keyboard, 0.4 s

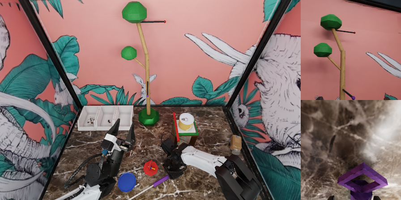R 87 858 281, -21 97 -9, 47 2 -88, 37. L -105 481 345, 28 -58 77, 94 0 -34, 58. Camera 882, -1 71 70, 100 1 0

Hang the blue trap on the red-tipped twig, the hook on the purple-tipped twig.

R> a1
